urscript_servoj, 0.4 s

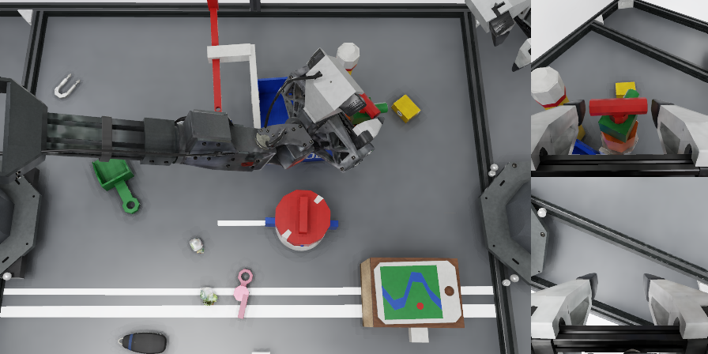R joints -70 -12 30 0 80 -90, 235 -379 162, -13 -2 -99, 92 36 -13, 45. L joints 5 30 -4 81 27 -93, 152 -154 163, 52 -72 -46, -82 -57 -3, 64. Camera -158 -16 821, 29 1 -96, 0 -100 -1
servoj([-1.2287, -0.2036, 0.5214, -0.0076, 1.3977, -1.5691]) # right
rq_move(79) # right
servoj([0.0959, 0.5255, -0.0611, 1.4090, 0.4648, -1.6271]) # left
rq_move(2) # left

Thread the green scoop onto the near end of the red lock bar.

rq_move(75) # right
servoj([0.0397, 0.4003, 0.0681, 1.3867, 0.5409, -1.6764]) # left
rq_move(6) # left
